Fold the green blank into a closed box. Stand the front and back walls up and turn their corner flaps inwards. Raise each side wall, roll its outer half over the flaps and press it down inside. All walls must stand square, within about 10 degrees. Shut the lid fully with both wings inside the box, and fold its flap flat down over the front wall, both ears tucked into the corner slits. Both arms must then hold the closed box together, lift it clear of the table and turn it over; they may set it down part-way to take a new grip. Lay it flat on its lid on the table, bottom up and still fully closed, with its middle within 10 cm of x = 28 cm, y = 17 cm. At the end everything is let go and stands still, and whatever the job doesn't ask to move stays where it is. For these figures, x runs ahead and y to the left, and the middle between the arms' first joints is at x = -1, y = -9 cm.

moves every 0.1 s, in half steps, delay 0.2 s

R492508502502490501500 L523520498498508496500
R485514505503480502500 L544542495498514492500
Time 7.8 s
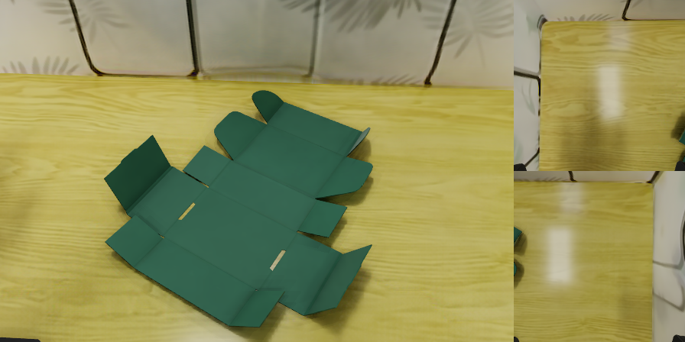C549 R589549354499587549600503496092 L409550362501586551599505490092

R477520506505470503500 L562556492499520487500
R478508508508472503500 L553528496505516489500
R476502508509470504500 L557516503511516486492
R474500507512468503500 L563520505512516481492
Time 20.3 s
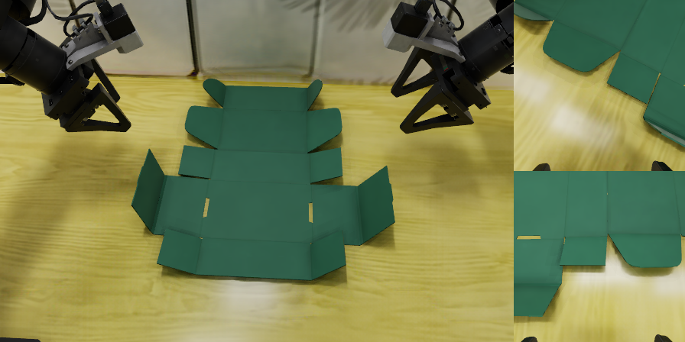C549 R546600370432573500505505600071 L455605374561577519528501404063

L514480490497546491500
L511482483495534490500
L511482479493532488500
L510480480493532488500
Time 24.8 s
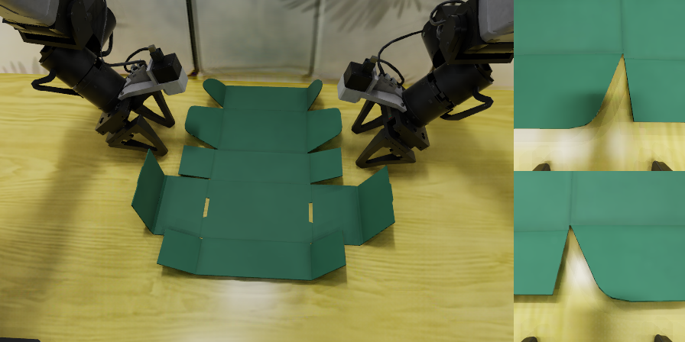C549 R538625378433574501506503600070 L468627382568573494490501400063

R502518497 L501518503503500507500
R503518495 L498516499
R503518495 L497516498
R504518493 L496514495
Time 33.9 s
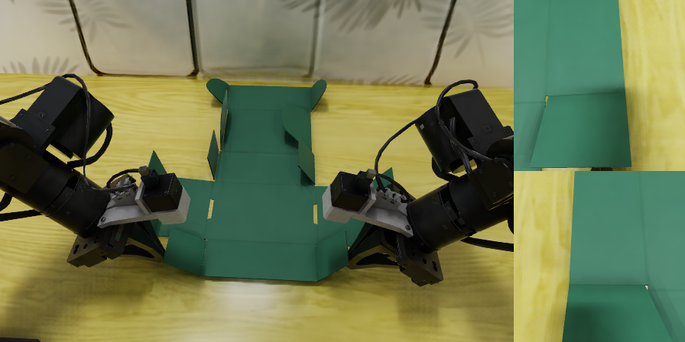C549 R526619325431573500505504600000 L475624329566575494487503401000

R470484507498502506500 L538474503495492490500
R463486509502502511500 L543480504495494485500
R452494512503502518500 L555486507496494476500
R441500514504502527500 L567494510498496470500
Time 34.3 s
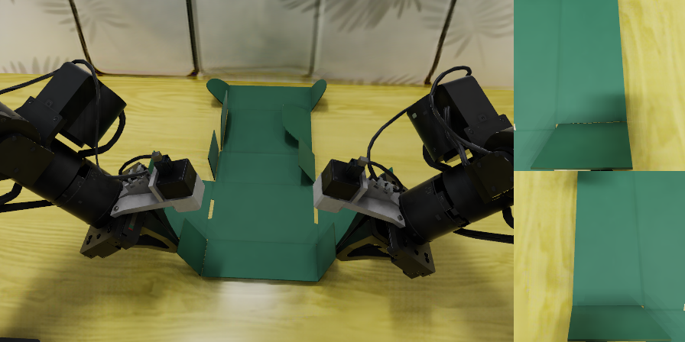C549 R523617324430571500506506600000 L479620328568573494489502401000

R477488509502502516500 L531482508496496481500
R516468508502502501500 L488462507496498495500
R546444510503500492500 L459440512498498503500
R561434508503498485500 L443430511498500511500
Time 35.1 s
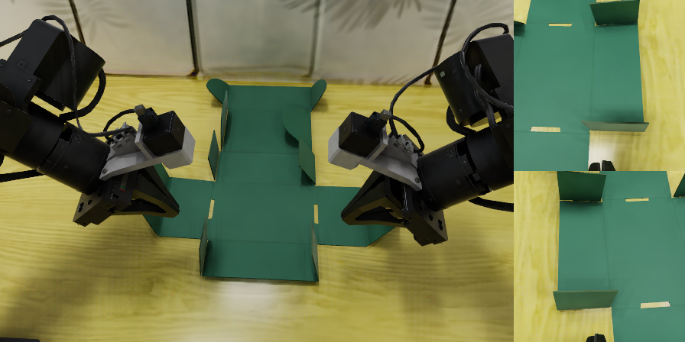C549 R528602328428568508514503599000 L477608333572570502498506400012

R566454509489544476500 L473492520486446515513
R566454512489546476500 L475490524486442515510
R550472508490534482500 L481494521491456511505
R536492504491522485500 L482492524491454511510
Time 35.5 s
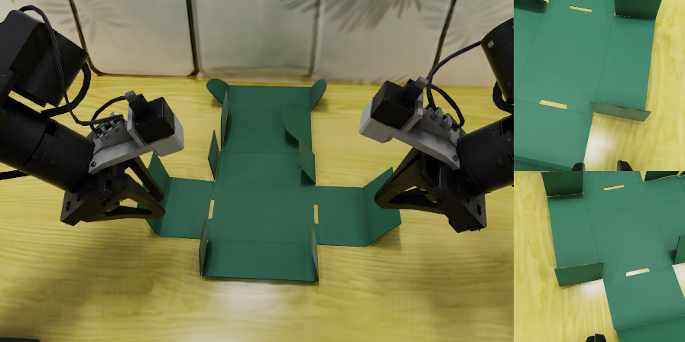C549 R535593330434573520532503595000 L473606334566574514519501402026

R523506501491512487500 L482486529494452510509
R517504504496508488500 L481478533495446511514
R513500509499508490500 L481470537496442509510
R512498510503506492500 L480468539498440511514
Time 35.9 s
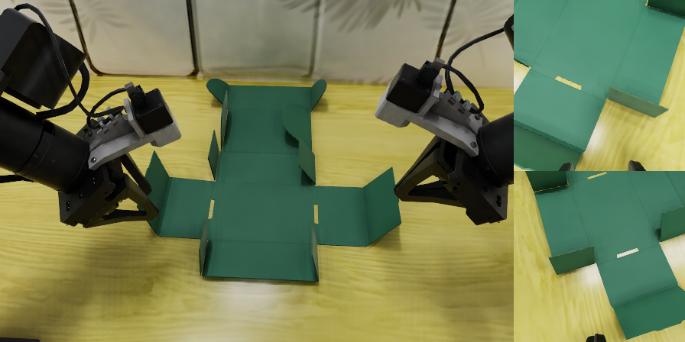C549 R538593329437575520537506593000 L470607335559578521535499406040

R510498511502504494500 L477472540498438511509
R506500506 L476472537498440511514
R504500505 L477474535499444509510
L478476534500450507505
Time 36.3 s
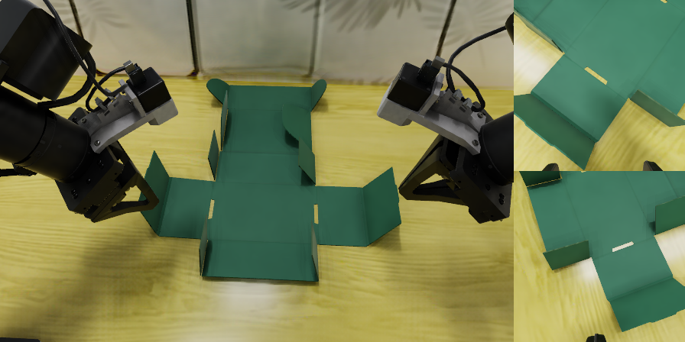C549 R539593330440577522539504592000 L467603339548582532556500417058

L479480532500454507509
L481484530500456507509
L483484530499458509505
L487486527500464507500
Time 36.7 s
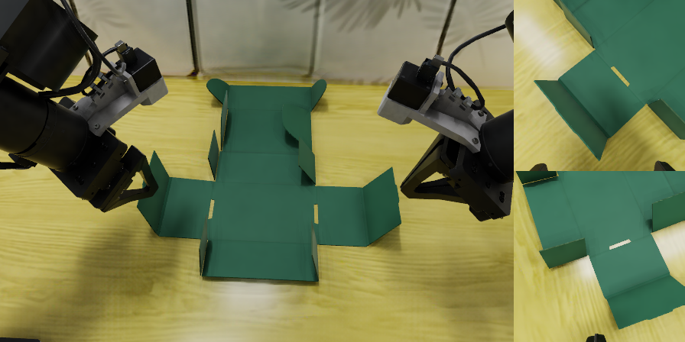C549 R539593330441578522540505592000 L464601341538584540572500431071

L490488522501474506500
L493490519502482504500
L495492516503486502500
L499490516505488503500
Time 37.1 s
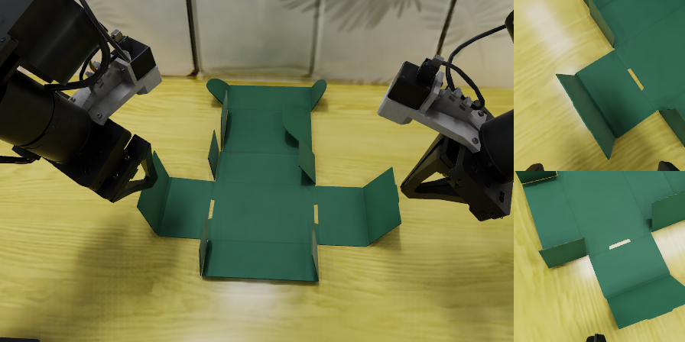C549 R539593330441578522540505591000 L463600342533585542578501438071

L499490516505490503500
L500492514503492502500
L499494509
L500498504
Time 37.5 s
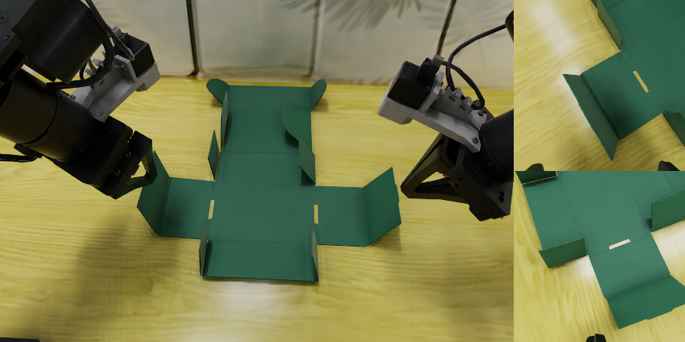C549 R539593330441578522540505591000 L463599344530585544580502441071

hold
hold
hold
hold
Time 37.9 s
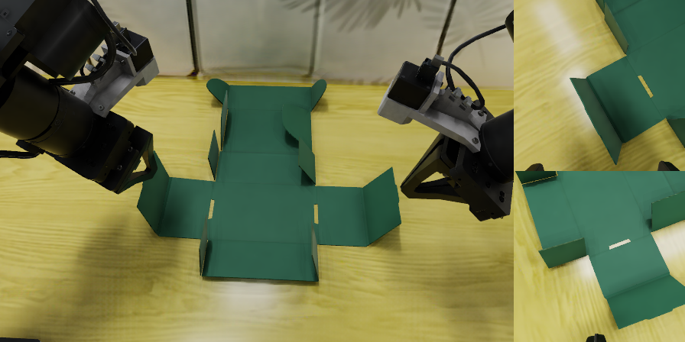C549 R539593330441578522540505591000 L462599344529584545582503442071

R477506492505494489514 L503510507499488502500
R456512484506488475508 L505522515498472503500
R440516478510486466508 L505530522497458505500
R443518492514494464500 L505528529500450504500
R448518503518500461509 L505522537502446501500
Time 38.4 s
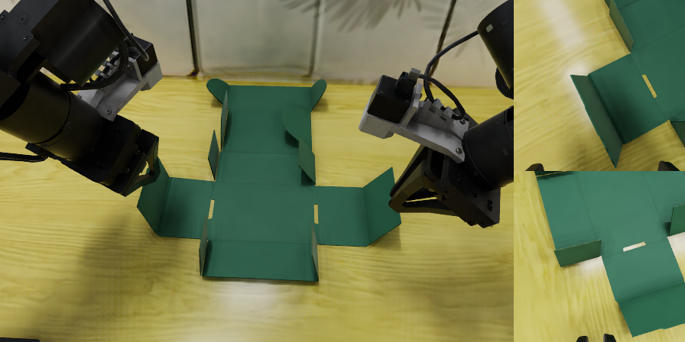C549 R532595325446583515529502596009 L463603344521587544586505449071

R450516508520502461507 L506520539504444500500
R447514509522502462510 L506520539504442500500
R445512508524502463507 L505522537504444500500
R446512506524502463509 L502544527506458499500
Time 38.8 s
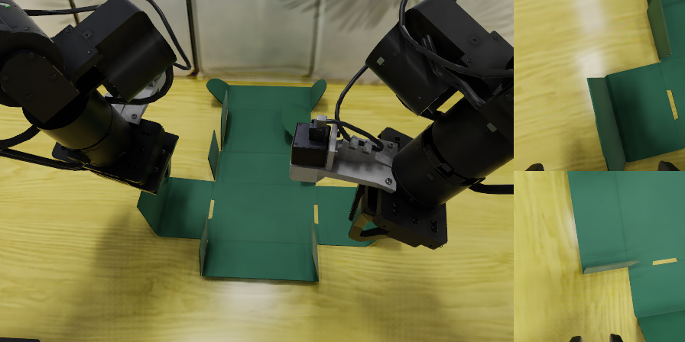C549 R522599320463592513517493598021 L463608348506589546596509472071

R450512504523500465506 L495562516506474499500
R473510504519504474500 L493554507506486499500
R497508508515508481500 L492560502504492500500
R515504510512510489500 L494556501506496499500
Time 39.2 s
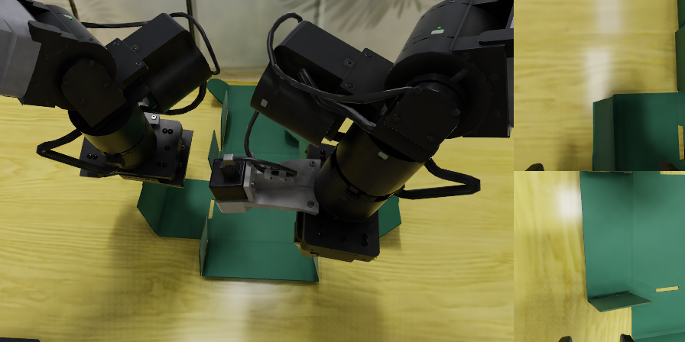C549 R510601319477596519509483598030 L464615351498588547599509488071

R513502509508508491500 L494558501
R511502505507506493500 L493552500
R509502504506504494500 L494540501
R509502504506504494500 L493534500
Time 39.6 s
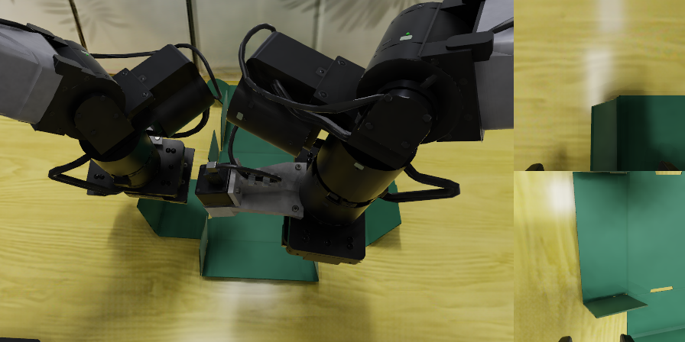C549 R510601319479596521511481598030 L464621351498588547599509489071

R508502503506502494500 L489534498
R506504502 L488534497
R504504500 L486534496
R504504500 L486534496
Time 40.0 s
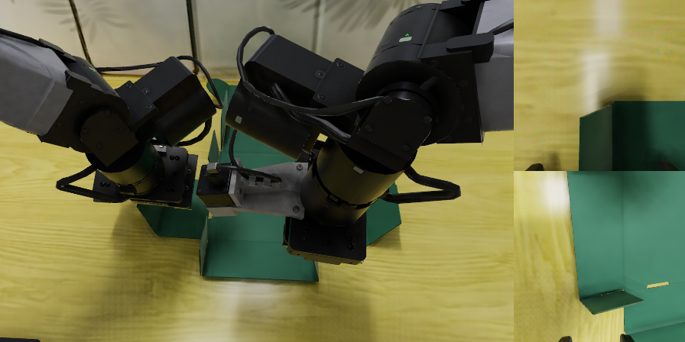C549 R511601320481595524511478597030 L465624351499588548599507489071

R503504499 L484534495
R501504498 L483530494
R501504498 L483524494
R502502497 L484518495
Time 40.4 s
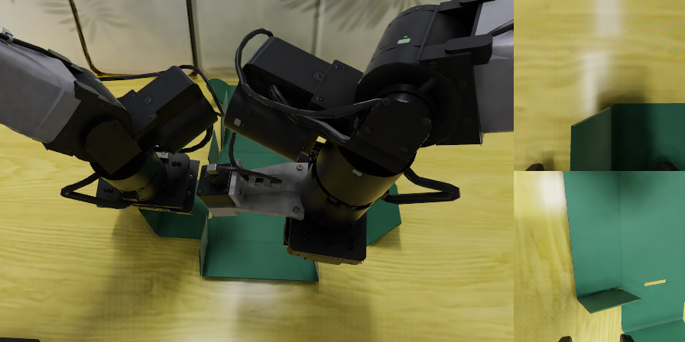C549 R511601320482595525512477597030 L465626351499588548599507489071

R501502498 L483518494
L481518493
L485516493
L489510495
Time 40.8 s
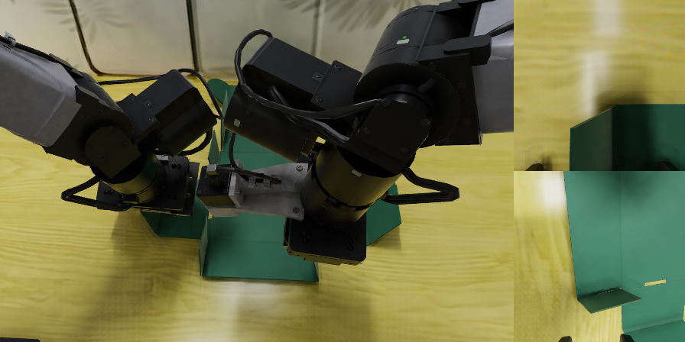C549 R511601320482595524512477597030 L465627351499587549599507489071

L489510495
L489510495
L489510495
L489512495
L489512495
L489510495
L489510495
L489512495
L489512495
R497532498 L489510495
R491560499 L489510495
R488556500 L489510495
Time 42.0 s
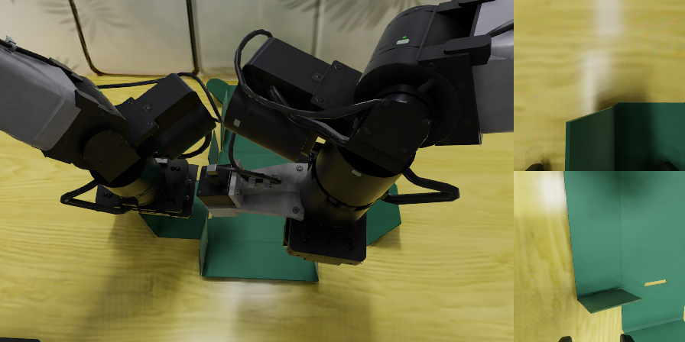C549 R512604319484596523511478597030 L465627351499587549599508489071

R475550505502500508500 L489512495
R465542511504502512500 L489512495
R465546511504502512500 L489510495
R470544509502502511500 L489512495
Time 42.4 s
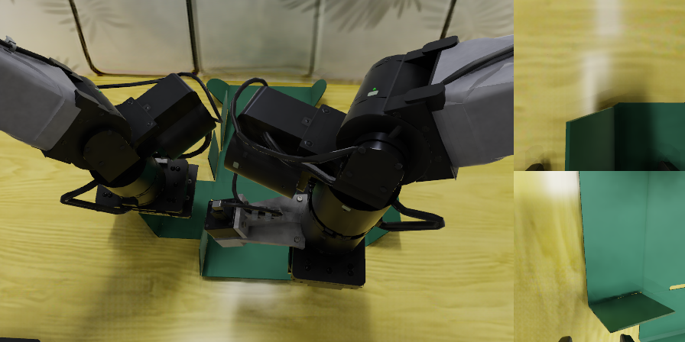C549 R513614319487597522510479597030 L465627351499587549599508489071

R472534510504502512500 L489510495
R487534509503502507500 L489510495
R498534506 L489512495
R508530503 L487510494
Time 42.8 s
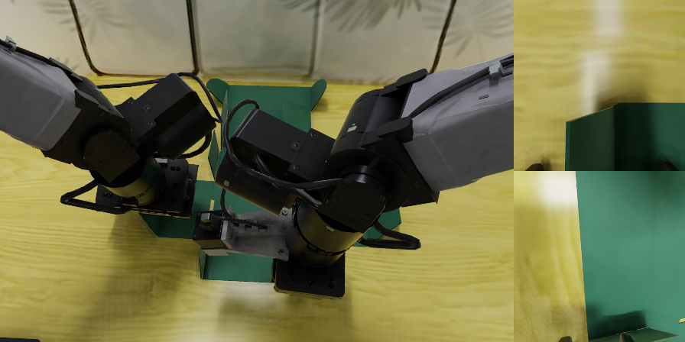C549 R507618320480595524511477597030 L465627351499587550599507489071

R513530501 L488510492
R518530502497502493500 L488510492495500504500
R519532500497502493500 L488510492495500504500
R509524504 L488510492495498504500
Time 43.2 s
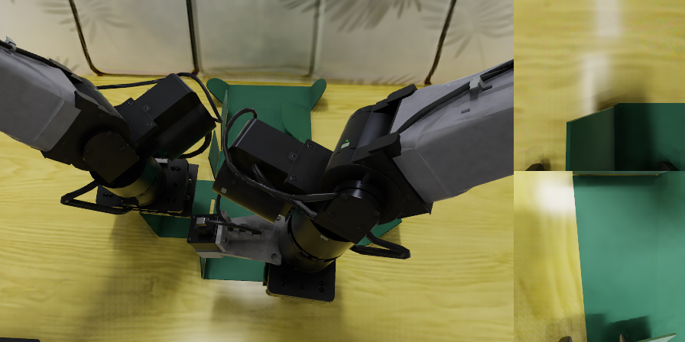C549 R508623320482595524510478597030 L465627352499587550599507489071

R500512507 L489510491495500504500
R494504510 L489510491495500504500
R490500512 L488510492495500504500
R491500511 L488510492495500504500
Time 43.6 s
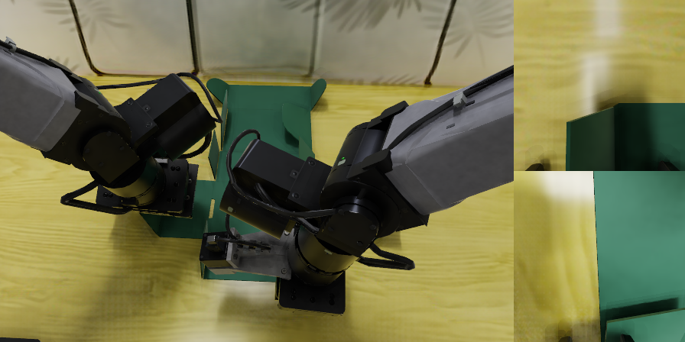C549 R510625319484596522510479597030 L465627352499587550599507489071

R491500511 L489510491495500504500
R492498512 L489510491495500504500
R494500510 L489510491495500504500
R496500507 L489510491495500504500
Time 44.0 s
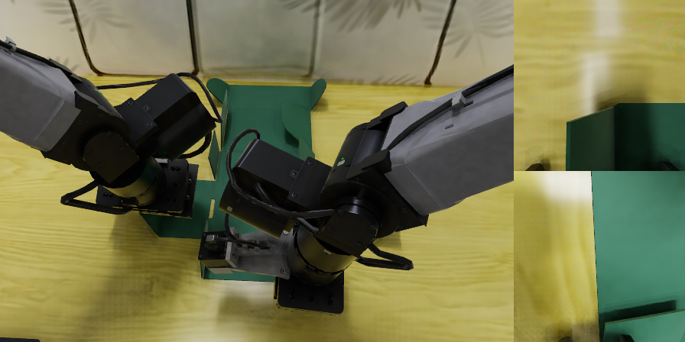C549 R509625320483596523511478597030 L465627352499587550599507489071

L489510491495500504500
L489510491495500504500
L488510492495500504500
L489510491495500504500
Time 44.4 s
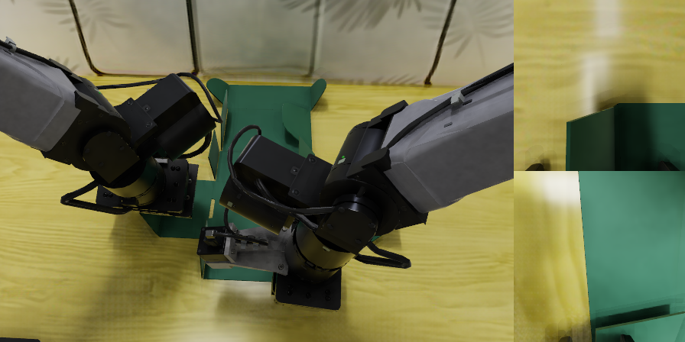C549 R509625320482595524511478597030 L465627352499587550599507489071

L489510491495500504500
R501500506 L491510492495500504500
R501500513 L488510492495500504500
R501500517 L489510491495500504500
R498498518 L489510491495500504500
R495486516500500504500 L489510491495500504500
R493474515501500510500 L489510491495500504500
